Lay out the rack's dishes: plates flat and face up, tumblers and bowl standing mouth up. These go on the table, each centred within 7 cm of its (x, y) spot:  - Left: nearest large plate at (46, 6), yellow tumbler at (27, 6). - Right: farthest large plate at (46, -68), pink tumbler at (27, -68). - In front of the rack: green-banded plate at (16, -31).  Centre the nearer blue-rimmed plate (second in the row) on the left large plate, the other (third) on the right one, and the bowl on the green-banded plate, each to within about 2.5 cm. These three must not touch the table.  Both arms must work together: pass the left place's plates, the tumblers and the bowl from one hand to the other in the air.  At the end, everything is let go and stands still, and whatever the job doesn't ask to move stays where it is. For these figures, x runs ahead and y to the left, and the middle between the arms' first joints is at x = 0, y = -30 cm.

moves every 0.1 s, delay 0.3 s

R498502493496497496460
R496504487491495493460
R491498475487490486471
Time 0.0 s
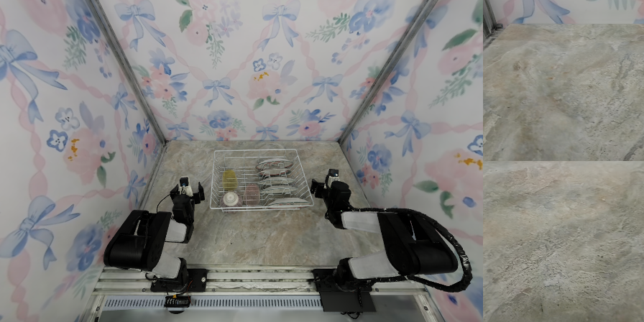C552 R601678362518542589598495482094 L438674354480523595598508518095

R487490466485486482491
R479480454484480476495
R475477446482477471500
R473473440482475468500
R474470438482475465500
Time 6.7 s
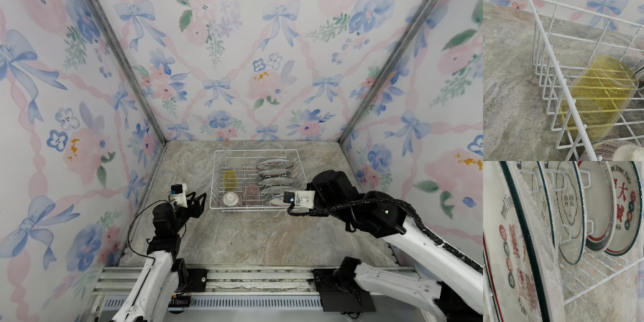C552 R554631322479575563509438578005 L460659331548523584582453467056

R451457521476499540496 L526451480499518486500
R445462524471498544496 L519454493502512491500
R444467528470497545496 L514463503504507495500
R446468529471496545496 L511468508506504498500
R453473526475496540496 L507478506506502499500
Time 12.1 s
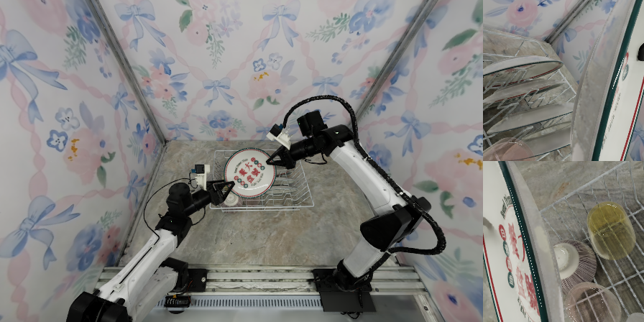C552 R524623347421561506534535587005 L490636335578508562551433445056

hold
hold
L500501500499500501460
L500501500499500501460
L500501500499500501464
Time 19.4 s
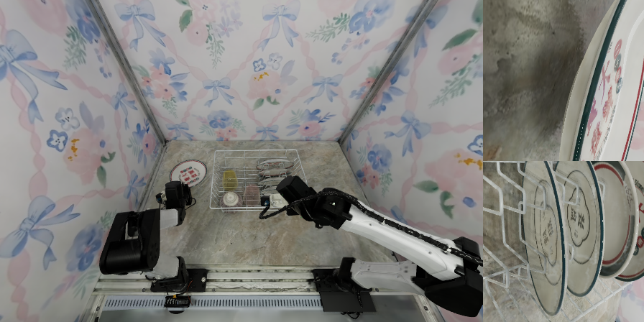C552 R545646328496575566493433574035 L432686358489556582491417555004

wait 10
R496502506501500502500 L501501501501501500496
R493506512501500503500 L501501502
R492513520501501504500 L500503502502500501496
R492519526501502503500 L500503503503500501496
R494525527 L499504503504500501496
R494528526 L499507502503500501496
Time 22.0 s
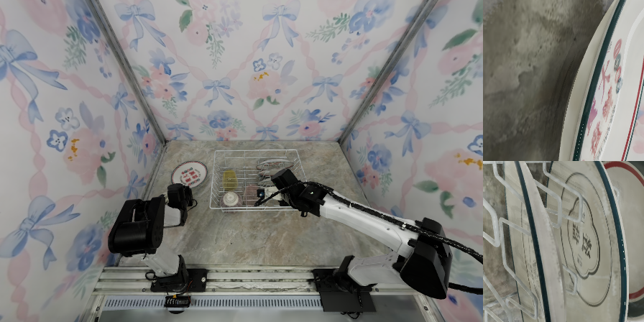C552 R544660342499576565496435576035 L431691359488554583491416553004

R500505500 L500506495
R500502501 L501506496
L501506496
L500506496
L500505496
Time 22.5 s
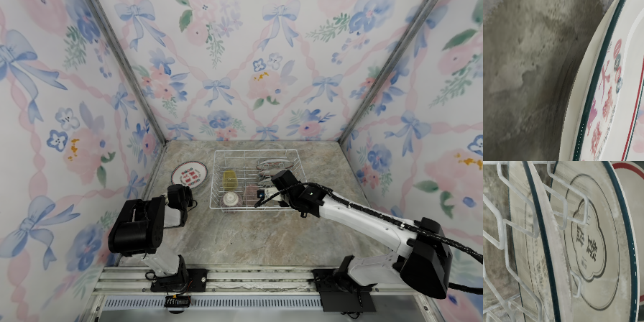C552 R544661342499576565496435576035 L432692359488554584491416553004

L500505497
L501505497
L500505497
L500505497
L500505497
L501505497
L501505497
L500505497
L500505497
L500505497
L501505497
L500505497
L501505497
L500505497
R500500500500500500464 L501504497497500500519
R500500500500500500464 L500504497497500500519
R500500500500500500486 L500503499498500500514
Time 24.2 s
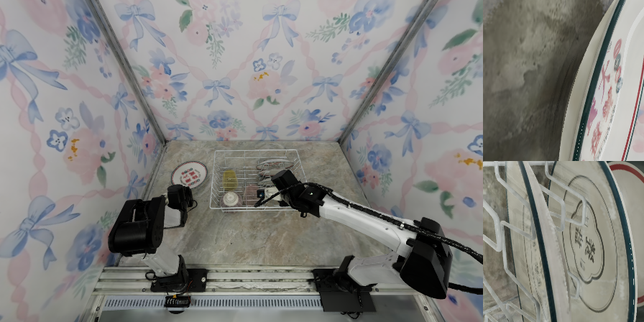C552 R544661342498576565496435576035 L432692359488554584492416553004

R500502497 L499497502
R500502497 L500496503
R501502498 L500495503
R502490498500500500496 L500496496500500500500
R503478499 L501496489498500500500
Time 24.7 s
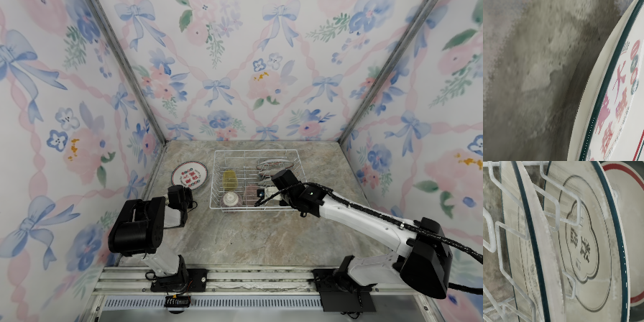C552 R544660343498575566496434575004 L432694357489557581491418557022

R503459500501501500496 L503489479498501501500
R504440501503502501496 L504481472498502501500
R503430496505502502496 L509472471502508507500
R502427492507503504496 L514469472504513513500
R504429487507503504496 L523468472507522521500
R506429483508503504496 L530467473510529528500
R505433480506501503496 L536465476513534533500
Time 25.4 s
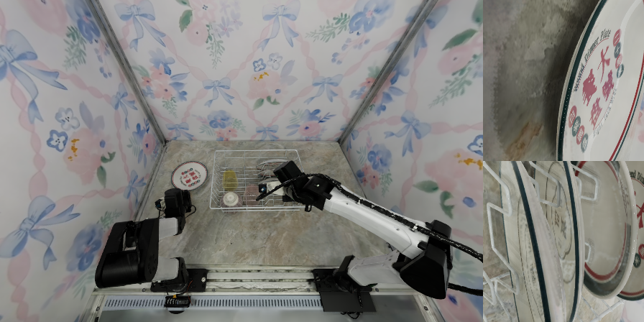C552 R545648341500578563495437578004 L433685348489554583498416554022

R502438477504499503496 L540466478516537537500
R488441479499490510496 L542468479517538538500
R475443483494483517496 L544470478519538539500
R460442494494474525496 L545471478520537539500
R449440503495468530496 L546472477522537539500
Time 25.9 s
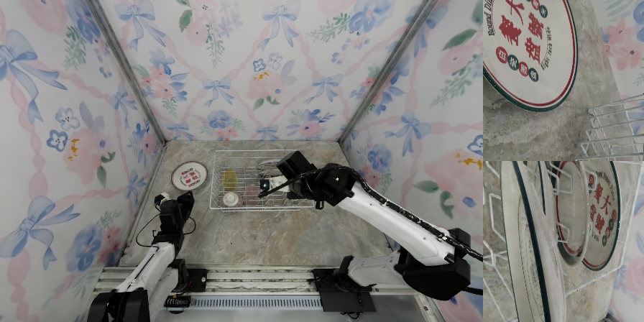C552 R543629333496579562494438578004 L445669339507535593547416528022

R451442513500470530496 L546474475523536539500
R452442517505472530496 L546474474525535539500
R461449516508478526496 L546473472526534538500
R468451515509483523496 L544469472529534537500
R476454513511489519496 L541464473530532535500
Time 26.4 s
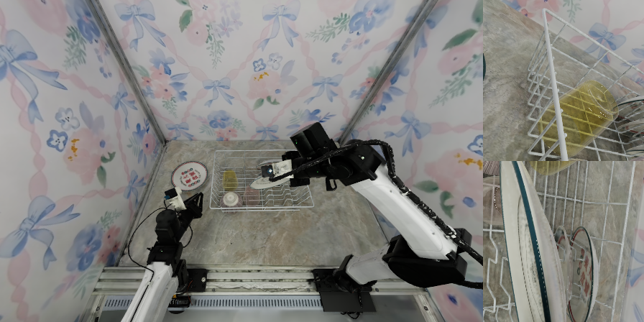C552 R531616335459580544487447584004 L461656331537518591581446478022

R482456512512493516496 L539456473533531533500
R487460509512496513496 L535452476532527528500
R489462509512497512496 L531453479531523524500
R490468508511498510496 L524452487527516517500
R492474508509498508496 L520452493524511512500
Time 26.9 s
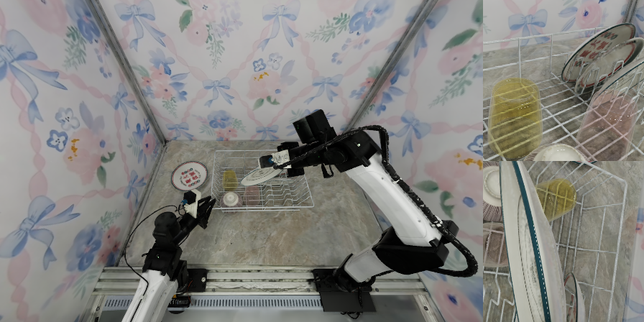C552 R526613337447576537483448584004 L476646322564512576577495436022

R492479507507498507496 L514453500519505505500
R493484506506499506496 L509452503516501500500
R495487505505499505496 L505458504513500498500
R496490503504499504496 L503463504512499497500
R496487504504499504496 L502471502510499497500
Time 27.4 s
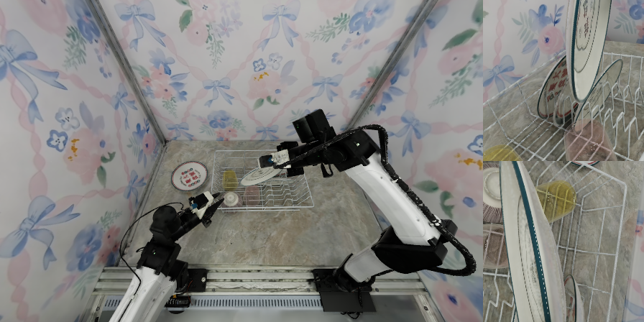C552 R525614338447577536483448584004 L484634319574506566564521426022

R495484505505499505496 L501475500508499498500
R494481506507499506496 L500477500508499498500
R494478506508499507496 L499477500507499498500
R494476506508499507496 L499478500507499498500
R495476506508499507496 L499478500507500498500
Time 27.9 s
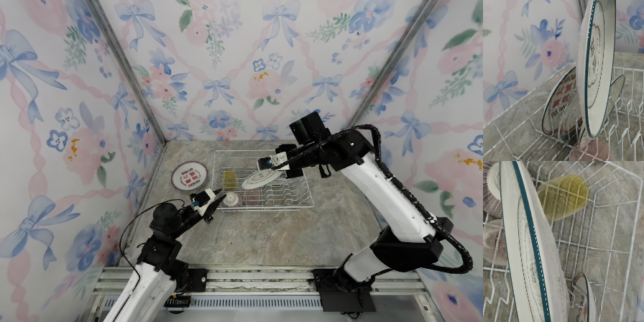C552 R526617337449580533481452586004 L485630320574503567564524427022

R494477506508499507496 L500481500506500498500
R495477505508499507496 L500488499504500498500
R495479504507499507496 L500495500
R497483501505500505496
R499488499503500504496
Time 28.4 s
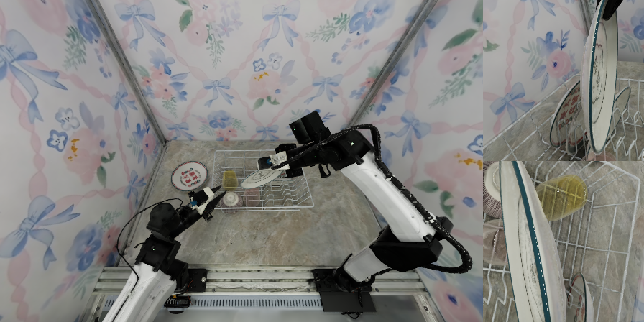C552 R525615338448578535482450584004 L485625320574498567565527429022

R501492498
R501496498 L500502500
L500502500
R500503501 L500502500
R500504501 L500502500
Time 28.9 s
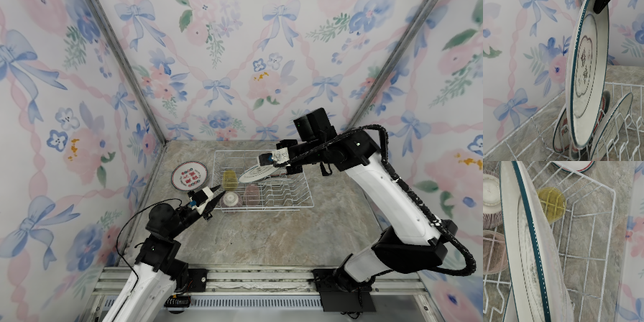C552 R524610339443573538484444582004 L485624320574497567565528429022

R500504501 L500502500
R500504501 L500502500
R500504501 L500502500
R500504501 L500502500
R500503500 L500502500
R500504500 L500502500
R500503500 L500502500
R500503500 L500502500
R500503500 L500502500
R500503500 L504498506501498500534
R500503500 L508494513502496499534
R500503500 L516491520502497499517
R500503500 L521487525502496498500
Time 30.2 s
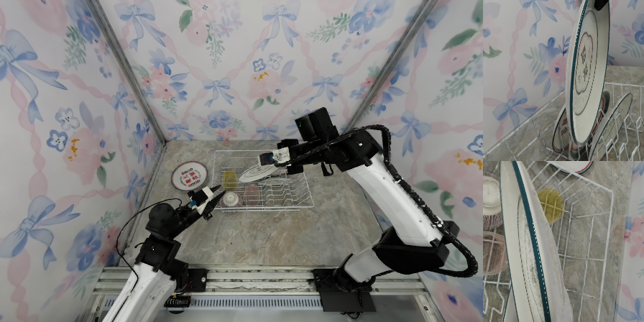C552 R524610339443573538484445582004 L485624320574497567565528429038

R500503500 L524482526504497498500
R500502500 L526477525506498497500
L522478524506498497500
L520480521506498497500
L514480515506499497500
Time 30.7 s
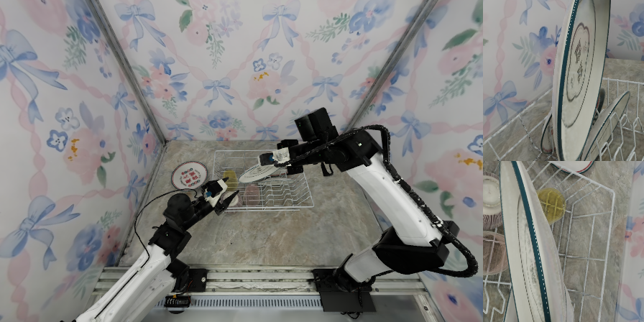C552 R524611339443573538484445582004 L496628329575504566564524427055

L511483511505500498500
L505484507504500498500
L503484504504500498500
L502485502504500498500
L501485501504500498500
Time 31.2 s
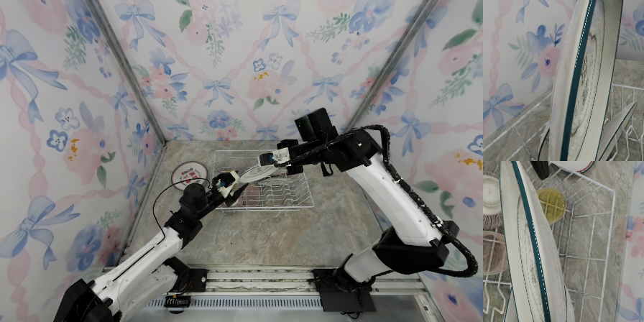C552 R524611339443573538484445582004 L502628334575504566564524427055

L501486501504500498500
L501486501504500498500
L501488501504500498500
L501492501
L500497501
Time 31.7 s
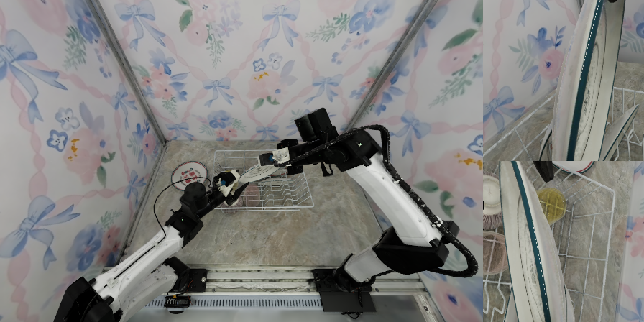C552 R524611339443573538484445582004 L503626335575502567564525427055

hold
hold
L500501500500500500460
L500501500500500500460
L500501500500500501464
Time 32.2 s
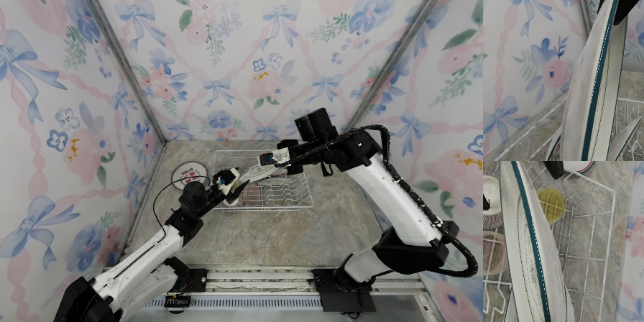C552 R524611339443573538484445582004 L503624335575500567564526428055

L500502500500500501484
L499502501
L499501501
hold
hold
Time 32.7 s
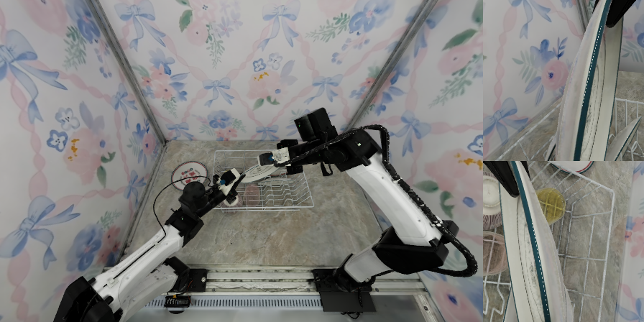C552 R524611339443573538484445582004 L503624335575500566564526428005

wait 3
R502501498499500499540
R503502496499499498540
R509496492498499498540
R514491487498499497540 L500487498504500497496
R518486486497500498540 L495477499506499491496
R519487486497502498524 L491473500505497487496
R515497491493507499508 L479470502502493478496
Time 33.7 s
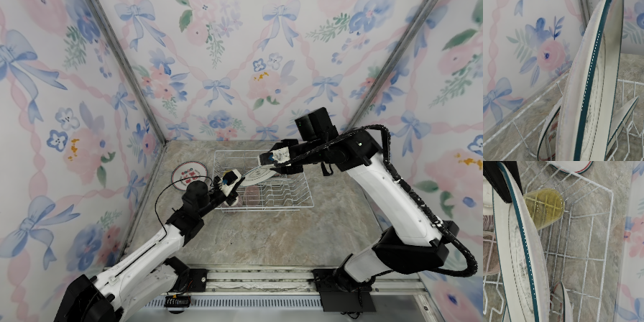C552 R525608338443572539485444581069 L503629335574508567564524427005

R509506495490512501500 L469470504499489471496
R500521501486520503500 L456484510491484465496
R493533506483526505500 L450495515485482461496
R481552511480531506500 L444507519479479458496
R473560514479535509500 L441514521477478456496
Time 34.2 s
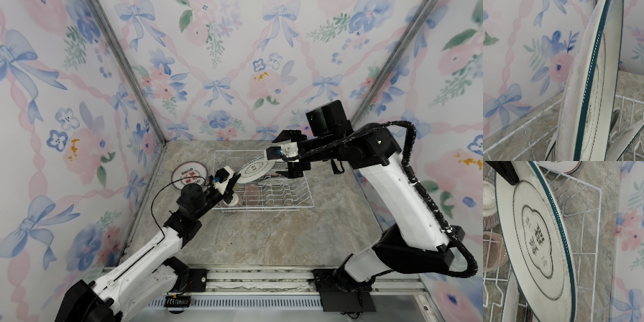C552 R528604338443571541494446584093 L496626337567497574574508433005

R467567516479537511500 L440519522476477454496
R465572519480539512500 L440524522476476454496
R463575521481537511500 L442525523477475454496
R462577521482536510500 L444529523477475454496
R466569520485531509500 L445527523479475454496
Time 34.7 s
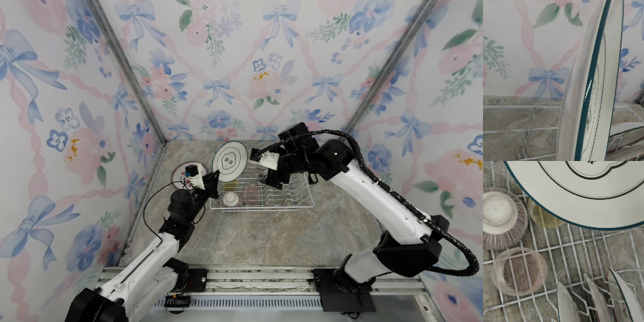C552 R518628340453579540530472591093 L473636347538501593582453467005

R469560517488527509500 L445524524481475454496
R473546517493521508500 L447524524482474455496
R475536516496516507500 L448522525485473455496
R477520518501509506500 L452524524488474458496
R479510519504505505500 L454530523489475461496
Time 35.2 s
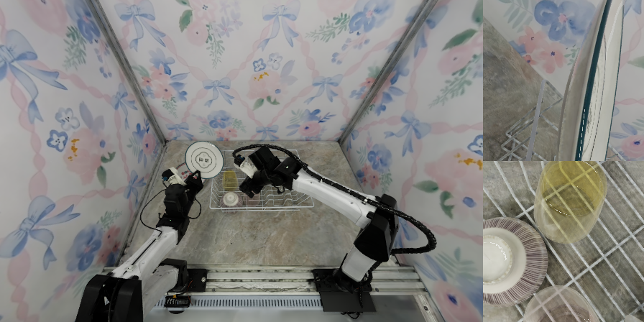C552 R504655346458582538561495579093 L450650356507521598549414515005

R483503516504502503500 L463535519491480469496
R486498514504502502500 L471536517494484475496
R491498509503502501500 L485538509496490485496
R496501504 L494538504498495492496
R499505501 L500529500499499496496
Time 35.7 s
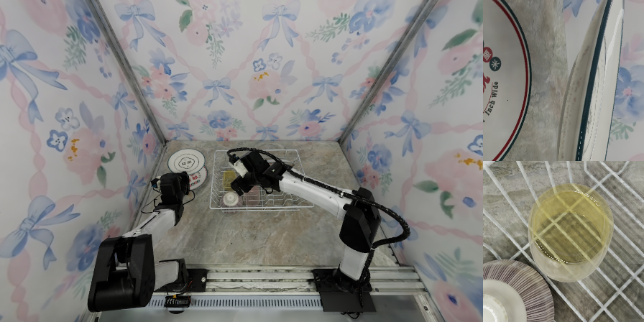C552 R497659352454578542567499575093 L432667363489542590501410543005

R500506501 L502526496498500498496
R500506501500501497500 L502514496
R500507500500501497500 L502506498
R500506500 L501500498
R501504499 L501500498
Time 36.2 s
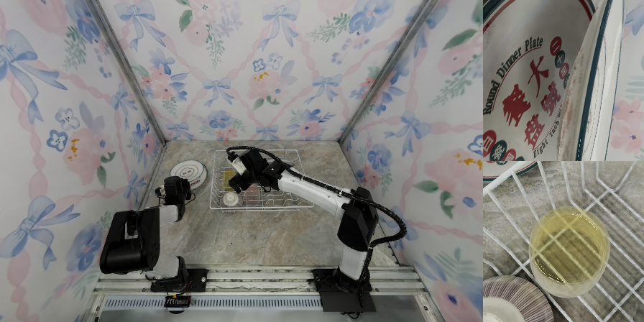C552 R496658353453577543567499574093 L431682363488552584493415552005

R501502499 L502501498
L502502497
L502502498
hold
hold
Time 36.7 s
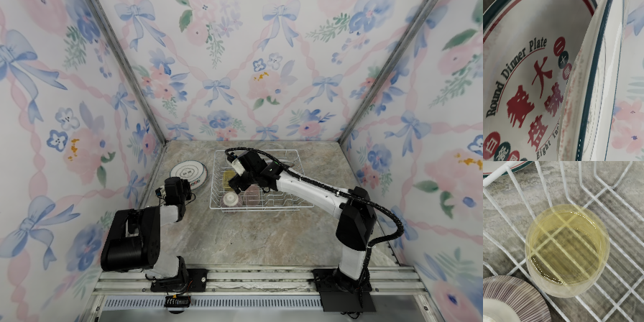C552 R496659353455578544568497574093 L431681363488551585493414550005

R501501499
hold
hold
hold
hold
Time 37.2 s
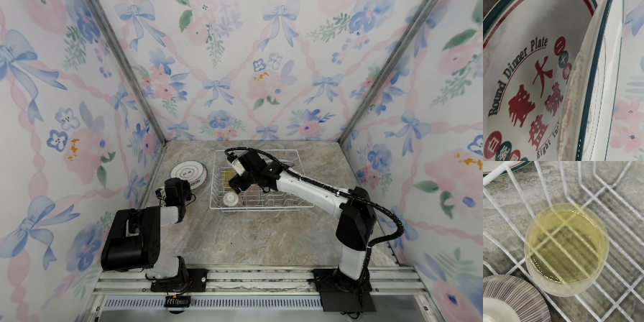C552 R496659353455578544568497574093 L431681363488550586492413549005

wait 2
R495505504 L499501500501500500496
R490509509499499501500 L499501501
R483516516 L499503503502500501496
R479521521498499502500 L500504504
R479523523 L500507504
R480523523 L500508504
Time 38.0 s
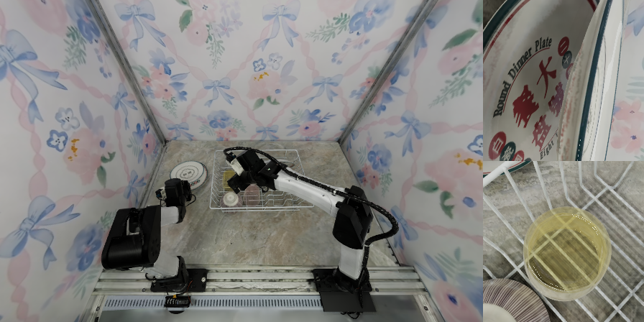C552 R493662355456579543568497574093 L431683362488550586492413549005

R482520520501500503500 L499509504
R484517519502500504500 L499508504
R488510516502500504500 L499509501500500500496
R491505514502500503500 L500512498
R493499511502500504500 L500510497497500500496
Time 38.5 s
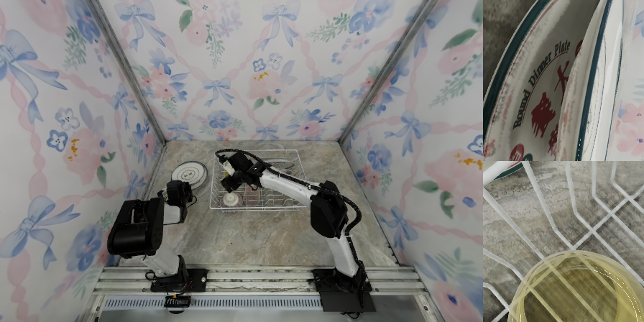C552 R485674361457581541567498574093 L431687364488548587492412548005

R496495509502500504500 L501510497497500500496
R498495507501500503500 L501509496496500500496
R499496506501500503500 L500509496496500500496
R499496506 L500509495496500500496
R500498505 L500509495496500500496
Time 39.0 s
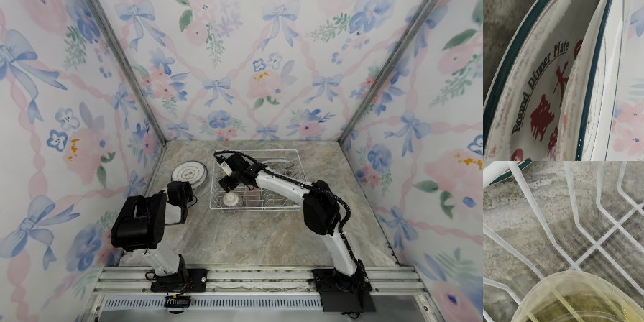C552 R483676363456580541567498574093 L431687365488547588493412546005

R500498505 L500509496496500500496
R500499504 L500509496496500500496
R500500502 L500509496496500500496
L500509496496500500496
L500509496496500500496
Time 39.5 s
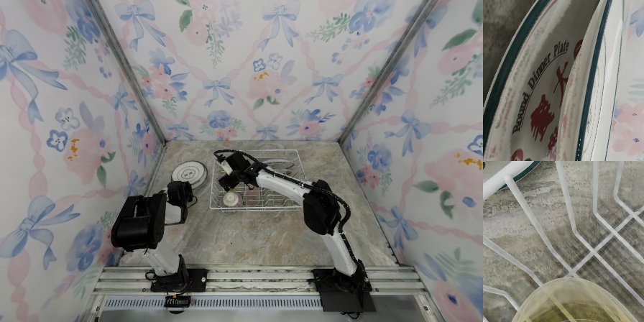C552 R483675364455579542567499574093 L431687365488547588493412546005

L500508496496500500496
R501502499 L500508496496500500496
R501502499 L501508496496500500496
R501502499 L501508496496500500496
R501502499 L500508496496500500496
R501502499 L499508496496500500496
R501502499 L500507496497500500496
R501502499 L501507496497500500496
R501502499 L501507497497500500496
R501502499 L500507497497500500496
R501502499 L499506497
L500505497
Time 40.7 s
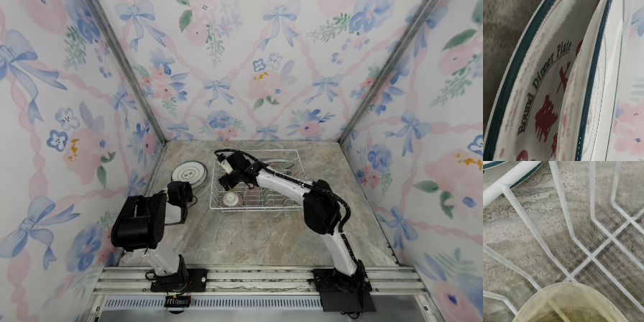C552 R483675365454578542567500574093 L431688364488547587493412547005

L500505498
L500504498
L500504498
R500499500500500500460 L500504498498500499514
R500499500500500500460 L500504498498500499514
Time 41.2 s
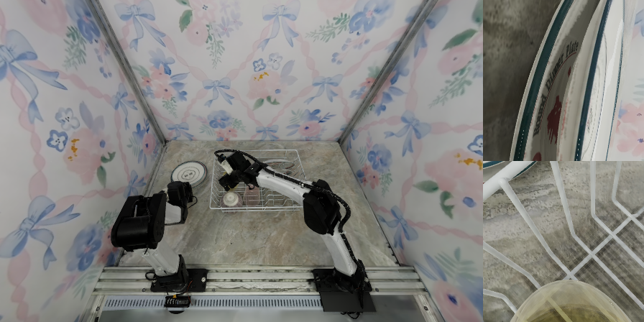C552 R483676365454579542567500574093 L431688364488548587493412547005

R500499500500500500460 L500499500501500500511
R500500500500500500460 L501496502
R500500500500500500460 L501498501
R500499500500500500460
R502495497499500498490 L500498501497500499500
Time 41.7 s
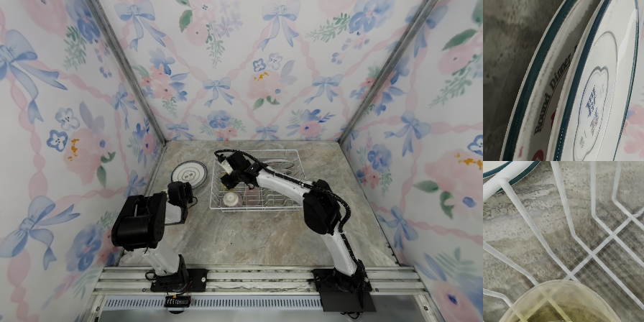C552 R483676365454579542567500574069 L431690364488550586493413549017

R505490495498500496490 L500497503494500498500
R505471493495501499490 L500497500489500498500
R504453492494501503490 L501497497486500497500
R499431491488502515490 L502494495485500497500
R496418488483503526490 L502491494485500496500
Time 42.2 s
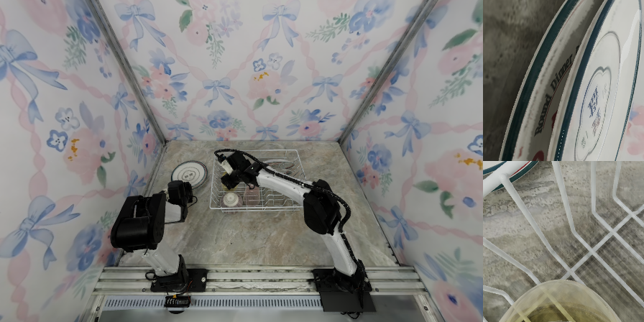C552 R484675364456581540567500574069 L431690364488555583493416554017

R499413488474505536490 L502488494485499496500
R502409487468506544490 L502486495485499496500
R505404487465506548490 L502488496484499496500
R505401486465505549490 L502490495483500496500
R505408486467503545490 L503482492486500496500
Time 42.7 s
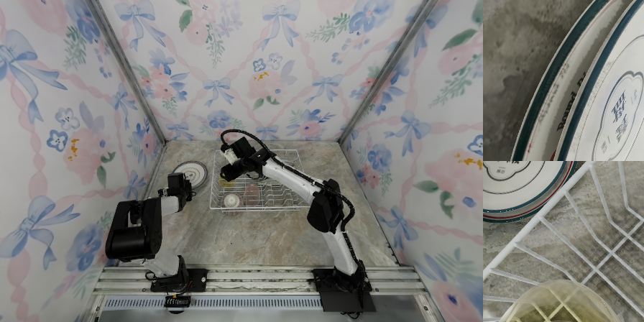C552 R484657363439575525568534565069 L431691362490573567490432573017

R504416487470500542490 L505473490490501496500
R504426488474499535490 L511469484497505495500
R505433489479498531490 L516466479502509493500
R506440490485497525490 L524448485519517491500
R507444490491497520490 L529433495534522489500
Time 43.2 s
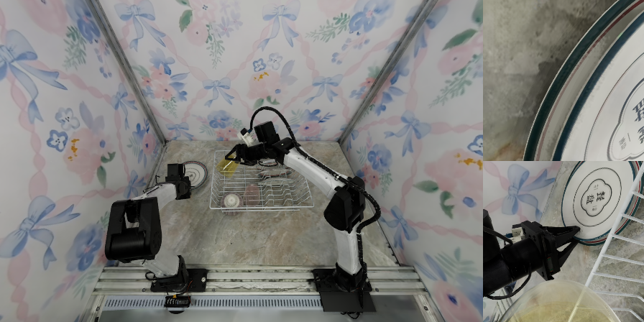C552 R489636363412546508546584529069 L432689357494587549489451586018

R505450491497497515490 L535418498548527488500
R504457491502498511490 L540405502559531488500
R504462491504498508490 L542400499564532490500
R504466491506498507490 L543396494566533491500
R504467492506498506490 L543393487567534493500
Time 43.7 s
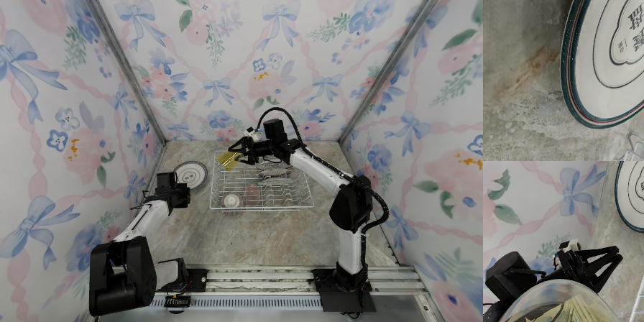C552 R490630363405532502532594510069 L441675344517572567496433574018

R504467492507498506490 L542389479567534495500
R504467493507498506490 L541391472564534498500
R503467493507498506490 L540395466561533501500
R503470493507498506490 L537401467554529503500
R502479495505498504490 L535408467549526505500
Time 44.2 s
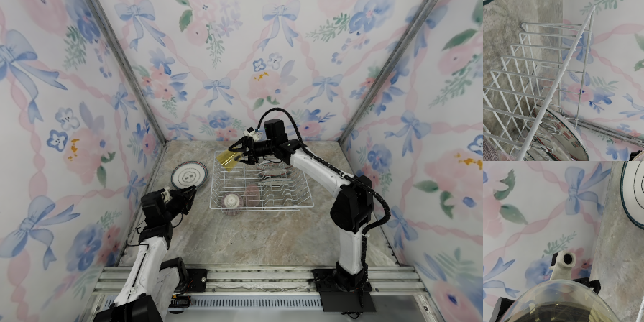C552 R490629363405531502531595510069 L454653338549519585497403524018

R500492499502499502490 L530416476543520505500
R498503503 L525424483538515505500
R497507505 L519436498529509503500
R497508506 L514444509523504502500
R496508506499501498490 L511455507519502502500
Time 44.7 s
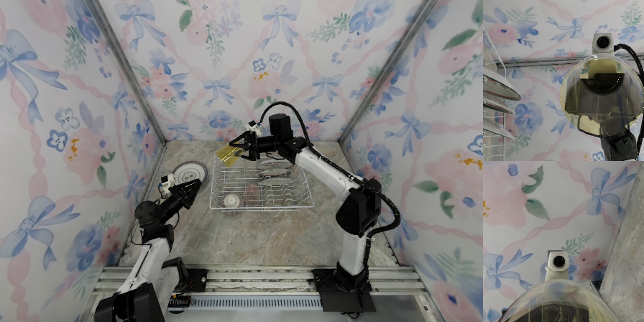C552 R491619361403524502524596517069 L464633334570488570494401489018

R496507507 L508462503517500502500
R496507507 L505465497517499502500
R496509506 L503465495517499503500
R496513506498501498490 L501466494517499503500
R496514506498501497490 L501467494517499503500
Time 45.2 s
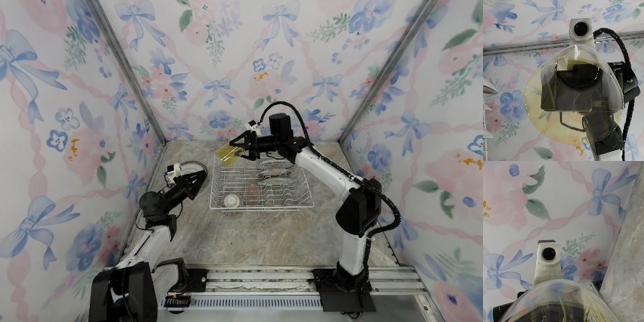C552 R491618361403524502524596518069 L468628339574484566492401485018

R496514506498501497490 L501467493517499503500
R497512505498501498490 L501467493517499503500
R499508503 L502469492516499503500
R500503501 L502475492514499503500
L502482492511500502500
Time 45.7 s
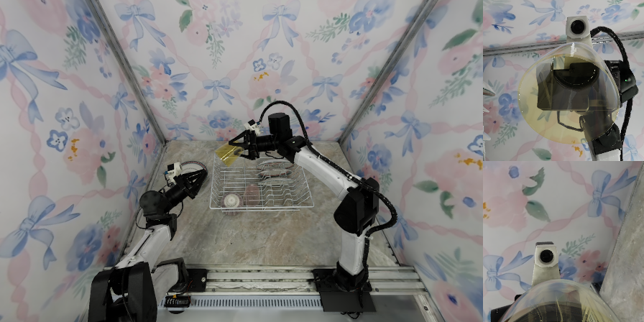C552 R491620362403525502525595516069 L468626340573483566492402483018

L501489495507500501500
L500495498504500501500
L500498499
hold
hold
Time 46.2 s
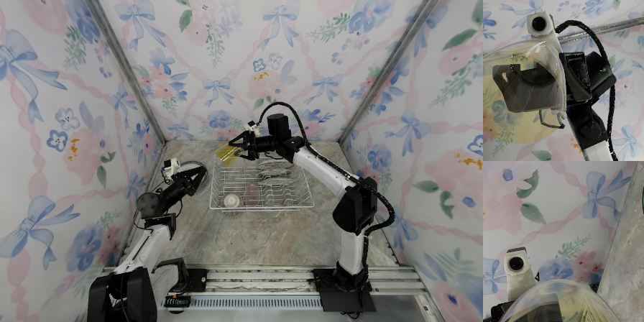C552 R491621363403526503526595516069 L468619338573477564495404471018

hold
hold
hold
R500497500
R500497500
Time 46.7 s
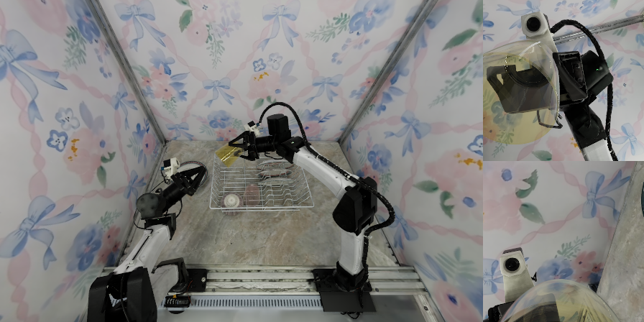C552 R491622362403526503526595515069 L468619338573477564495405471018

R500497500
R500497500 L503502508498498500540
R500497500 L507502516497497500540
R500497500 L515501524497497501526
R500497500 L519501530496496501507
R500497500 L522501532496496501500
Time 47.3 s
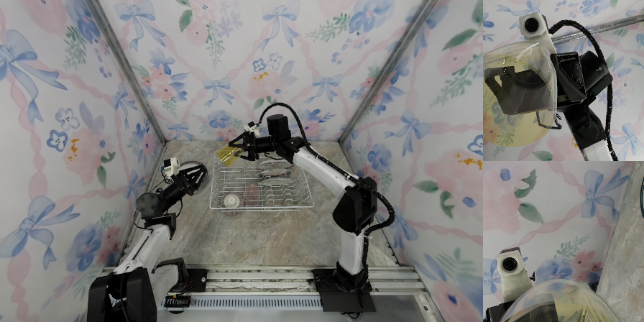C552 R491622362403526503526595515069 L469618339574476563496405470057

R500497499 L522500531496496500500
R500497499 L520500527497497500500
R500498500 L519500524497498500500
R500498500 L515501518
R500498499 L512501513498499500500
